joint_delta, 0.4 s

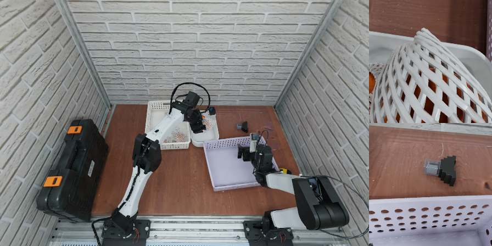R joints 7 81 21 35 7 -2, 371 -282 91, 90 -1 -43, 3 -100 7, 93. L joints -30 138 135 -57 21 42, 471 -38 138, 23 -54 -81, -96 -24 -11, 75. Camera -130 58 897, 63 0 -78, 1 -100 0

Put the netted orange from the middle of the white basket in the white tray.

L499568522502495501490
